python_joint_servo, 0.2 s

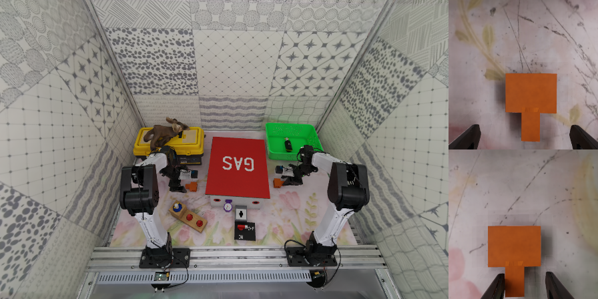R joints -5 110 71 -49 -25 -92, 351 -267 33, 7 42 -90, 100 -7 4, 40. L joints 4 107 69 -52 24 98, 330 259 37, 2 -41 -91, -100 7 -5, 84. Camera -132 80 886, 63 -2 -77, -1 -100 2
right.servo_j([-0.092, 1.914, 1.237, -0.860, -0.437, -1.611])
right.gripper.move(0.040)
left.servo_j([0.069, 1.868, 1.201, -0.902, 0.411, 1.716])
left.gripper.move(0.084)

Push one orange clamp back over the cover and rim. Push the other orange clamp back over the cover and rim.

right.servo_j([-0.084, 1.930, 1.201, -0.834, -0.443, -1.592])
left.servo_j([0.058, 1.913, 1.189, -0.880, 0.426, 1.704])
left.gripper.move(0.085)
